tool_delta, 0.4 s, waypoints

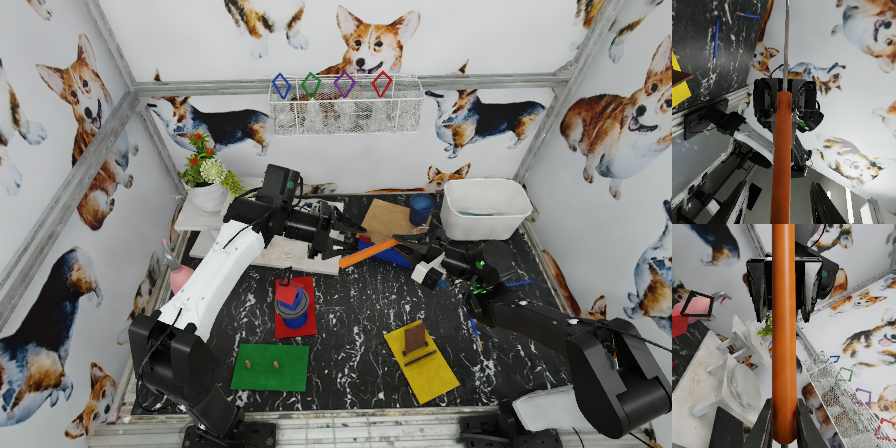R 119 577 441, -94 -18 30, 29 -89 36, 16. L 34 542 421, 95 30 -7, 31 -88 36, 43. Camera 884, -1 76 65, 100 1 0

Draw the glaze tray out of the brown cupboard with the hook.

R500500500501500501484 L506502512500500499499
